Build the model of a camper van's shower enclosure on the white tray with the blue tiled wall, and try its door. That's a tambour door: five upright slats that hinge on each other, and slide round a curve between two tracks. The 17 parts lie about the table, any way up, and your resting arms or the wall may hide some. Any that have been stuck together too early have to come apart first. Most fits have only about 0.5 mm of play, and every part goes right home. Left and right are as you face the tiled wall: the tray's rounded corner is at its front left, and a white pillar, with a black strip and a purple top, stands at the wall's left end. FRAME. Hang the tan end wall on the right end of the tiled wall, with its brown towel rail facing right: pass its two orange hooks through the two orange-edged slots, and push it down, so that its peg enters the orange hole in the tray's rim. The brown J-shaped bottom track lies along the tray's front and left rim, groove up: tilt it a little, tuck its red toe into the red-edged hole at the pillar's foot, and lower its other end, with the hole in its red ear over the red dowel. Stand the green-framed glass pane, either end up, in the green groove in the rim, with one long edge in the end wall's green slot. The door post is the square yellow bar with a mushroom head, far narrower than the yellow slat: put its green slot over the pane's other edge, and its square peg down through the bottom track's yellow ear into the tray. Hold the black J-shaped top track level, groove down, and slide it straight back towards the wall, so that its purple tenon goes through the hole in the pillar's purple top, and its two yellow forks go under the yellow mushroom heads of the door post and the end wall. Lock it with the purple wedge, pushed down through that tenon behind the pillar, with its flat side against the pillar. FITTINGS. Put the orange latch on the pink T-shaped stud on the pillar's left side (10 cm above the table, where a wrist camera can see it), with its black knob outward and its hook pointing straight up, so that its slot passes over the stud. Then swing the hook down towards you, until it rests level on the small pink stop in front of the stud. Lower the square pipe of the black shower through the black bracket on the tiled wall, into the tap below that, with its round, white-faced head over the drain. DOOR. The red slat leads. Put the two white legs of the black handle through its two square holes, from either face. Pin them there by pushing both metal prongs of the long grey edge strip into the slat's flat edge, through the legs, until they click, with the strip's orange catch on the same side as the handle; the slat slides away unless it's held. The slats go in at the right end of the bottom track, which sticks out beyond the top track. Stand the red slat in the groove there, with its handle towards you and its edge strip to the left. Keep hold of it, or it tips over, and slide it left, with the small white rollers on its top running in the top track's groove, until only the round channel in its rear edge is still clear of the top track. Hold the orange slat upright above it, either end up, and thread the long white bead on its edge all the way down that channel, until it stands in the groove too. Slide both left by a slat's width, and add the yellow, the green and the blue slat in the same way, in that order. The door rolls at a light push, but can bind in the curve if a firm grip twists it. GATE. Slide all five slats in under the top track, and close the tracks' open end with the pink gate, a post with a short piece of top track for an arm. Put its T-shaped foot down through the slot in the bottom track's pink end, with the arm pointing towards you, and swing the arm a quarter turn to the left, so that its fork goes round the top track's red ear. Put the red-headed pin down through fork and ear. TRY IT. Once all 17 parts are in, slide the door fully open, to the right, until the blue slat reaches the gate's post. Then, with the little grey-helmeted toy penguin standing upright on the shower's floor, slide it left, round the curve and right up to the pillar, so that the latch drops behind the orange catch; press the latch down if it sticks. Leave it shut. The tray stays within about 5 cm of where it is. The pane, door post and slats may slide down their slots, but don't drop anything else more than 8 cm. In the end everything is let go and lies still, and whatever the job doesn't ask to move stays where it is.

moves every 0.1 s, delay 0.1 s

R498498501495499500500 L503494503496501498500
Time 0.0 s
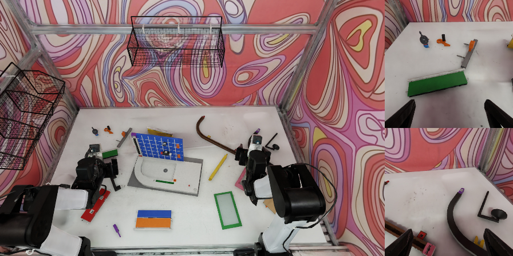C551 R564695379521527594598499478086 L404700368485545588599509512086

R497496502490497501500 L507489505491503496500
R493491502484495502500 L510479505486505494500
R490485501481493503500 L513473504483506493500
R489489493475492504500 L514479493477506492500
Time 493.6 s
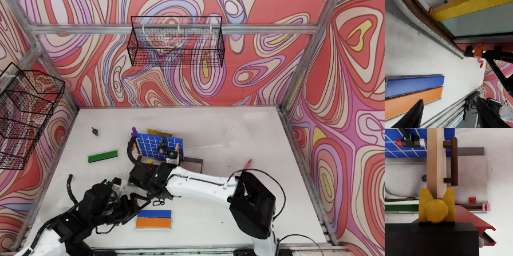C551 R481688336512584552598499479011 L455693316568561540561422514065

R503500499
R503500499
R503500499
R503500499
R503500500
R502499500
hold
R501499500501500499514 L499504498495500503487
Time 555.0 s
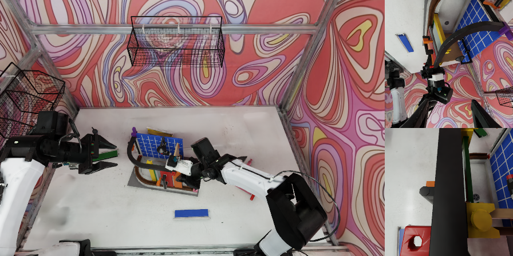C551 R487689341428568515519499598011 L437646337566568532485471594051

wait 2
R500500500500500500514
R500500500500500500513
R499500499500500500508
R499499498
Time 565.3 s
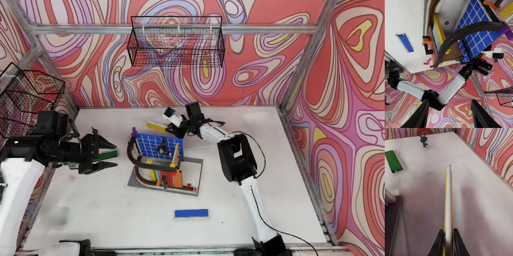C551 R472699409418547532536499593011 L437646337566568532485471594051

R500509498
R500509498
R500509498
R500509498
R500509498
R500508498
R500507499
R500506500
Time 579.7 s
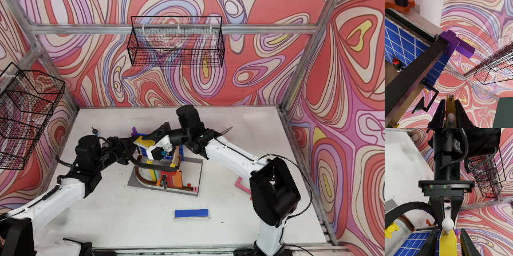C551 R461653356403525501479416550027 L447665367561526575477415548010

hold
R500500501500500500473
R500500501500501500473
R500500501500500500489
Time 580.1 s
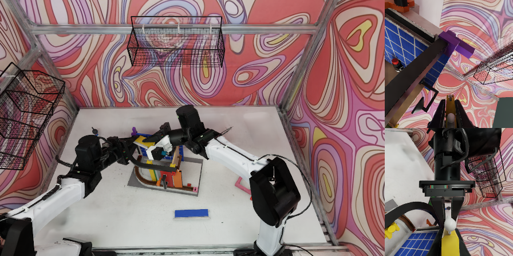C551 R462654356403525501479416550011 L447665367561525575477415548010

R500500501500501500490
R500499501500501500490
R500499501500501500490
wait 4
L500501500500500500514
L500501500500500500512
L500501500500500500510
hold
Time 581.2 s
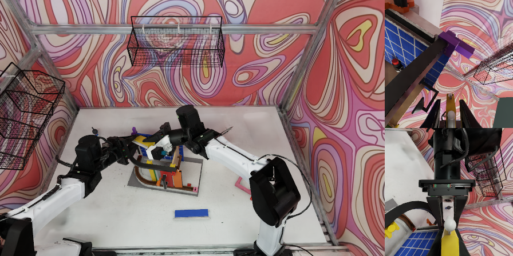C551 R462654356403525502479416551011 L447665367561526575477415548022

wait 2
L494499494
L488497489
L488497487
L488501485
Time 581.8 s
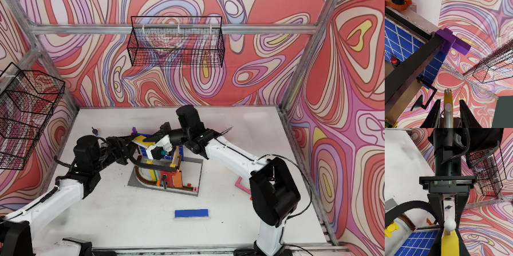C551 R461653356403525502479416550011 L445662365561523576476414546022

L490505486
R500501498 L491507487497500501500
L492507487497501501500
L493508488497501501500
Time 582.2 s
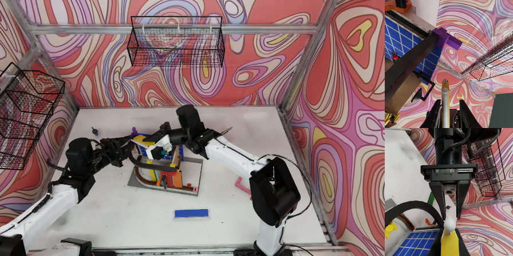C551 R461653356403525502480416550011 L443661362561523576476414545022

L492509489497501501500
L493509489497501501500
L494508490497501501500
L496508492497501501500
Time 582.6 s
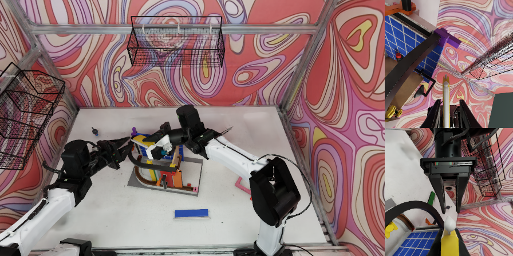C551 R461653356403525502480416550011 L441660360560523576476414545022

L497509494497501501500
L498510495497501501500
L498509496497501501500
L498509496
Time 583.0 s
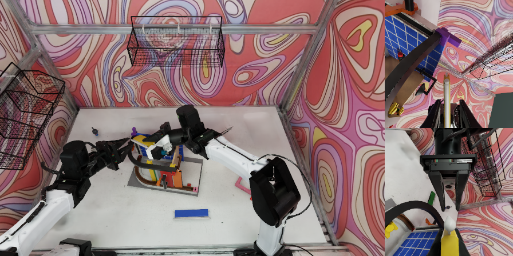C551 R461653356403525502479416550011 L440661360560524576476415546022

L498508496
L498507497
L500504498
L500502499
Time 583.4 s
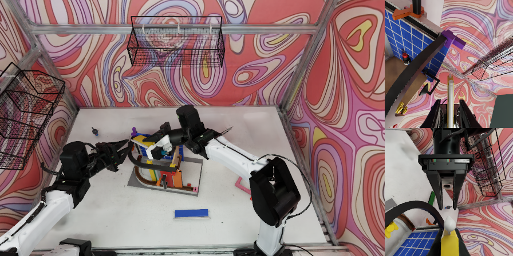C551 R461654356403525502479416550011 L440662359561526575477415548022

hold
hold
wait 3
R504498496495501498490 L488496502497496500500
R508495494491502497490 L477493504495491500500
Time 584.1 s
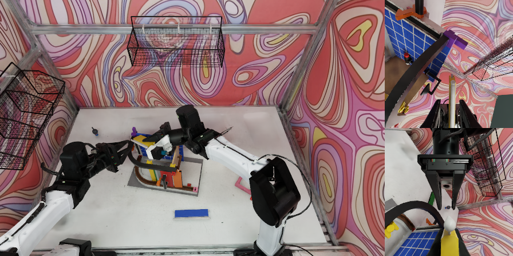C551 R462654356403526502479417551011 L439663359560527575477416549022

R513490489484504495490 L469493509490488501507
R516483487480506495490 L468491514486486502507
R519478486478508495490 L470498518482486504508
R521477487477510494490 L473512519478486505505
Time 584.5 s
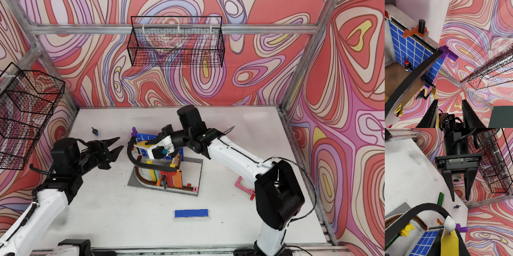C551 R466651351405532500476429566011 L429659362549537579471421555031

R523480487476512493490 L475527517474487506507
R524483488476513492490 L475532515473487507505
R526488491476515490490 L474531514474487508507
R527491493477516489490 L473529513476488509505
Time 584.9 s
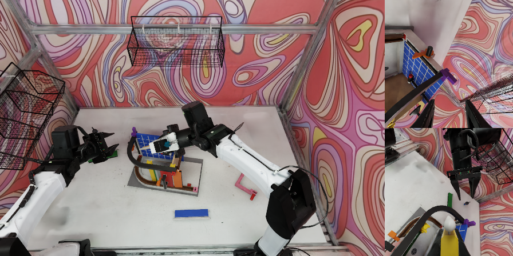C551 R472645346408539501479447582011 L423667367538558572468435569040

R528496496478518489490 L473529512476489510507
R529499496479519488490 L473530511475489510505
R529501496480519488490 L473530509475490511507
R529500496481520488490 L472530507475490512505
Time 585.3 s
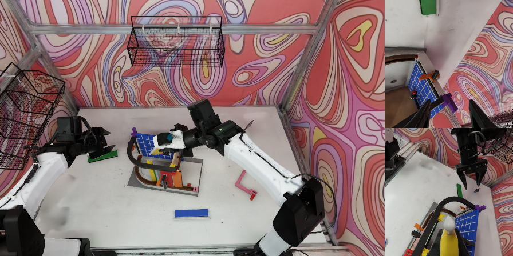C551 R479644344413549506488466593011 L416673372528575560466449579049

R530501496481520488490 L471531505475491513507
R531502496482520488490 L470531504474491513505
R532504496482520487490 L469532503474492514508
R532507495482520487490 L468533501473493515506
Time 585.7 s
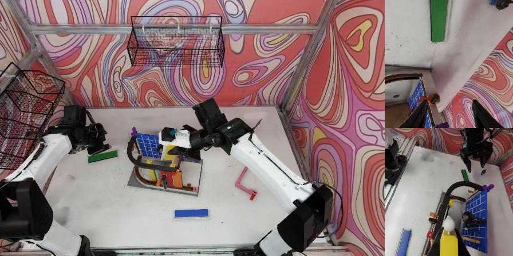C551 R486644342421560511501483599011 L409681376515589544465464586058

R530511494483520487490 L468533499473494515507
R529514494485519488490 L467533497473495516500
R523515496489515491490 L466532495473496517500
R518517499492512493490 L465530493473497518500
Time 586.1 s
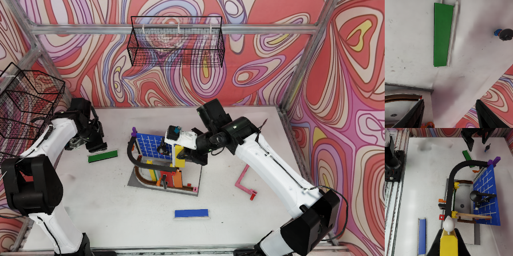C551 R493647339429569513514496599011 L401689380502597524465478591063

R512520501495508495490 L464529492473499519500
R507519503497505496490 L465527490474500519500
R505513505499504498490 L472521487479500516500
R503504507501503499490 L477520485482500513500
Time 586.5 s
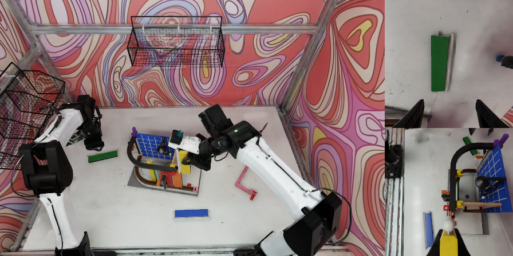C551 R495653338432573511517500599011 L394695383490599509467488594063

R502500507502503500490 L481518484485500511500
R501498507502503500490 L482518488487501510500
R501498507502503500490 L483518490488501509500
R501499507502503500490 L485516491489500508500
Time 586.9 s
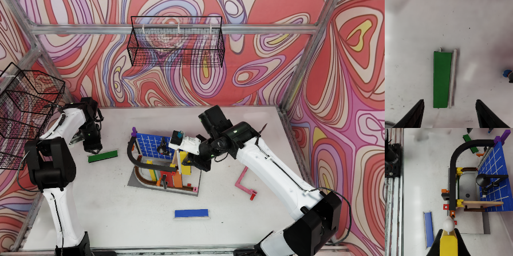C551 R495653338432573512518501598011 L390699381483599500469494595063

R501498506502502500490 L487514493491500507500
R501498505 L488512492491500506500
R501499504 L488512492491500506500
R501499503 L488513493491500506500
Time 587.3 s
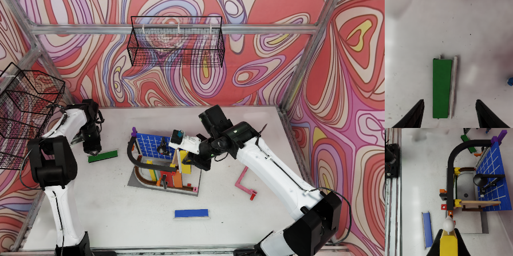C551 R495653339432572514519499598011 L389701382482598498469496595063

L489512492491500506500
L491509491492500505500
L493506491493500505500
L493505491493500505500
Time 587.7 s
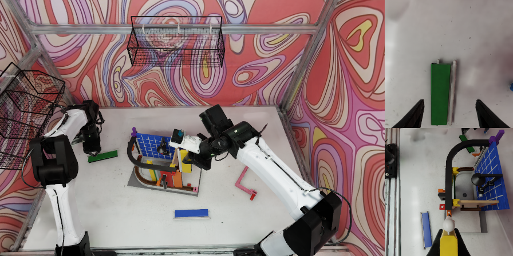C551 R495653340433572514520499598011 L388703382480598497469497595063

L494505491493500504500
L494505491493500504500
L495505492494500503500
L497504494495500503500
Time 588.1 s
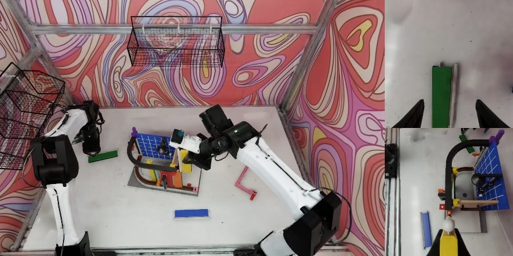C551 R495653340433572514520499598011 L387703381478597493470500595063

L498502496497500502500
hold
hold
hold
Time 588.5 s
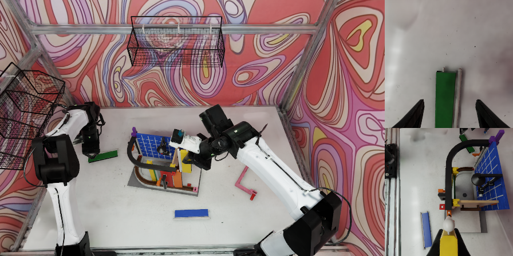C551 R495653340433572514520499598011 L386704379476597490470502595063

L502500501
L502499501
L502499501
L501499501
L501500501
L501500501
hold
R498502499500500500509
R496503499
R497503499
R497503499
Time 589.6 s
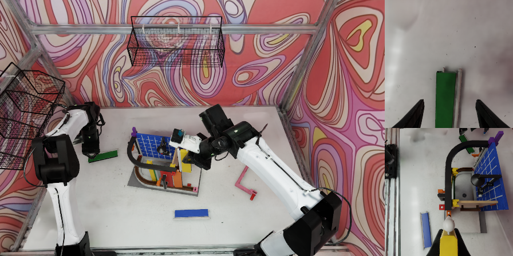C551 R495652340432572515520498598011 L386704379476597490470502595063

R498503500
R498504499
R499504499
R499504499
R499504499
R499504499
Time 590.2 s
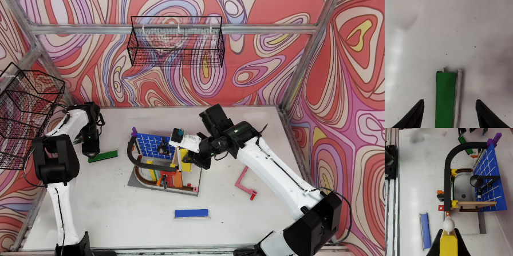C551 R495652340432572515520498598011 L386704380476597490470502595063

R500504498
R500504498
R500503499
hold
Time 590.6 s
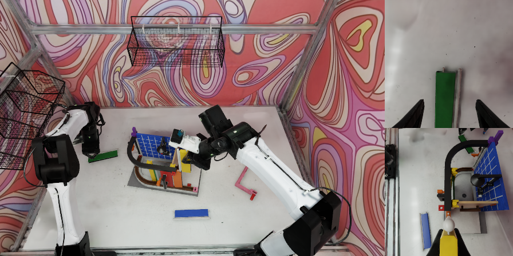C551 R495653340433572515520499598011 L386704380476597490470502595063

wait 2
R500501501
R501503502
R501504501
R501506501
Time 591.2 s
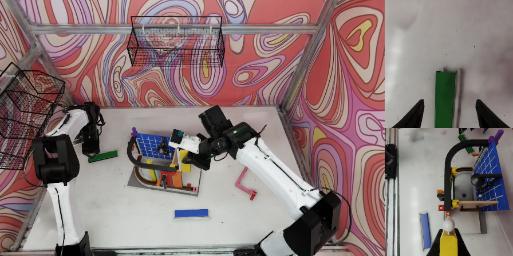C551 R495654340433572515520499598011 L386704380476597490470502595063

R501506501
R501505502
R501504502
R501504501
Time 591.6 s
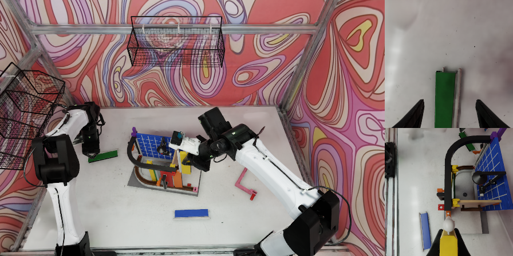C551 R494656340433573514520499598011 L386704380476597491470502595063

R501502501
hold
R502498501
R502498501
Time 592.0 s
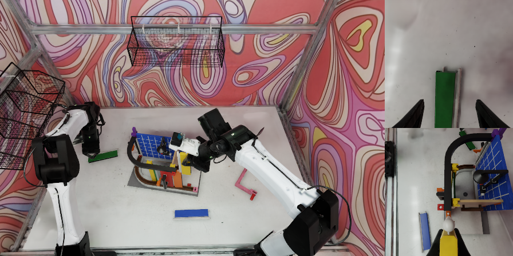C551 R494657340433573514520499598011 L386704380476597491470502595063

R502498501
R501498501
R501498500
hold
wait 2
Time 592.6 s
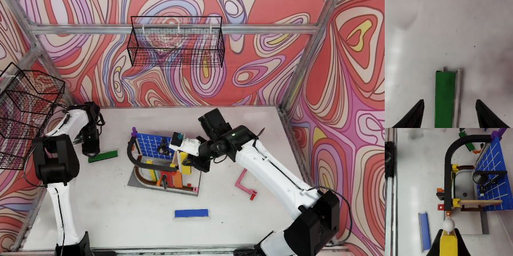C551 R495657340433572515520499598011 L386704380476597491470502595063

hold
hold
R500510500
R500520500
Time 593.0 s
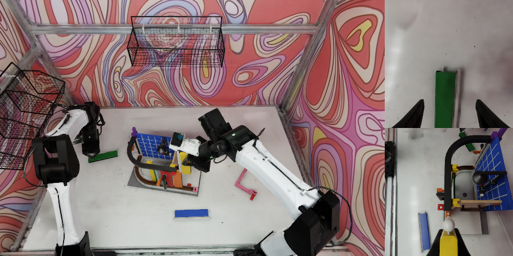C551 R495657340433572515520498598011 L386704380476597491470502595063

R500527500
R499527502
R497526503
R497526502
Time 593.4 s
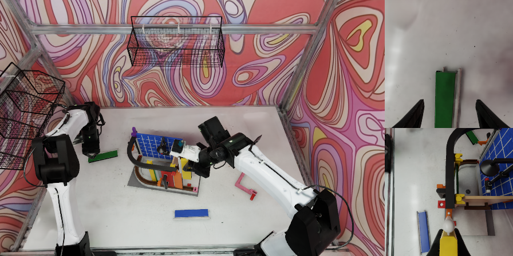C551 R495668339433573514519500598011 L386704380476597491470502595063

R497526502
R497526502
R497526502
R497524503
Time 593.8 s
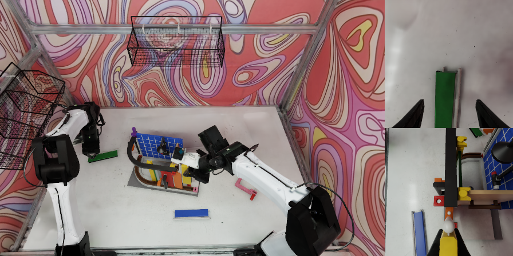C551 R495677339433573514519499598011 L386704380476597491470502595063

R497518503
R497516503
R497515503
R497516503
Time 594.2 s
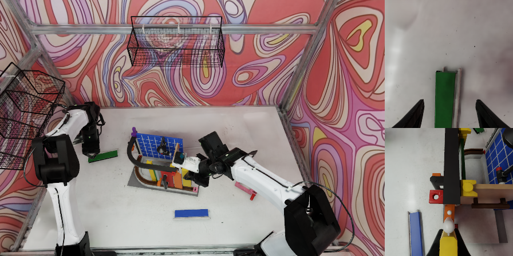C551 R495681339432572515519498598011 L386704380476597491470502595064

R497515503
R497515503
R497515502
R497515502
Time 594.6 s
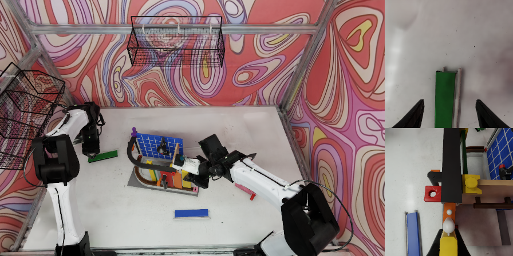C551 R495684339432572515519497598011 L386704380476597491470502595064

R498515502
R498512502
R498509502
R498507501
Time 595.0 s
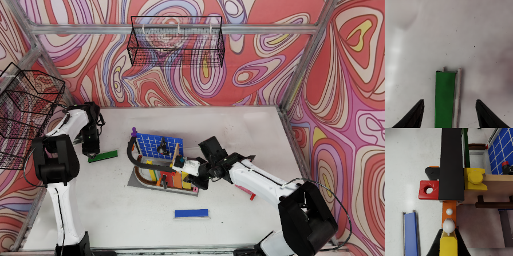C551 R495686339432572515519497598011 L386704380476597491470502595064

R498507501
R498507501
R498507501
R498506501
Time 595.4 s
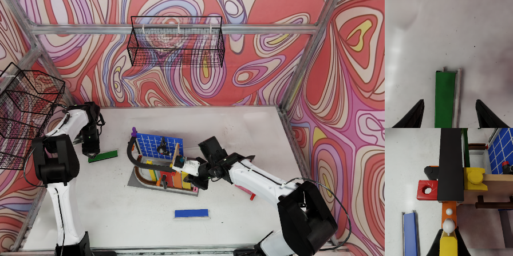C551 R495687339432572515519498598011 L386704380476597491470502595064

R499504500
hold
hold
hold
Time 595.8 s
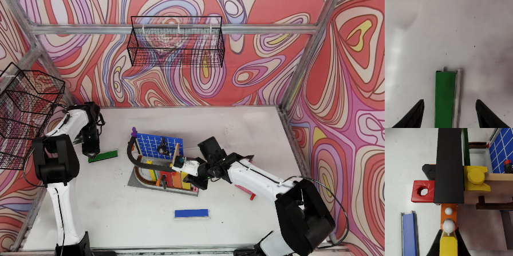C551 R494688340432572515520498598011 L386704380476597491470502595064

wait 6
R498501501
R495501501
R492501502
R490501503
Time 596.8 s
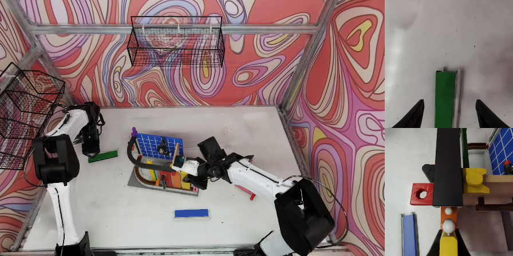C551 R493688340431571515520499598011 L386704380476597491470502595064

R490501503
R491501503
R495501502
R495501502
